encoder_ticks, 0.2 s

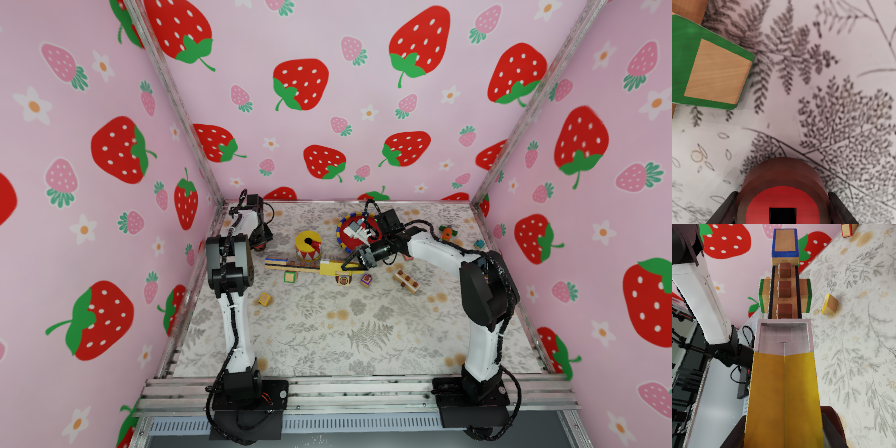R joints 28 114 83 -27 -70 -5, 312 42 183, -28 91 -30, 66 -4 -75, 38. L joints 5 136 109 -50 -8 -28, 507 366 20, 21 14 -97, 55 -84 0, 51. Camera -114 86 904, 63 -2 -78, -2 -100 2
2364,3343,2988,1738,1256,1993,38,2108,3600,3291,1480,1961,1731,51

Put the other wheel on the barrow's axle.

2321,3303,2941,1699,1279,1882,0,2108,3587,3324,1437,1961,1731,10
